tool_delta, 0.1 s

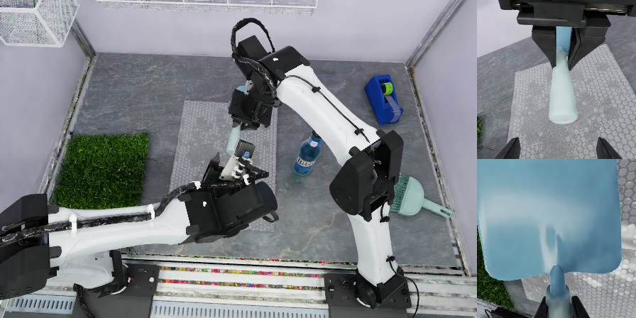R 0 633 401, -37 93 5, 91 37 -16, 19. L -20 613 288, 2 43 90, 93 32 -17, 60. Camera 790, 0 90 43, 100 0 0

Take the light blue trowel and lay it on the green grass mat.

R500500500500500500481 L500504519501500500499
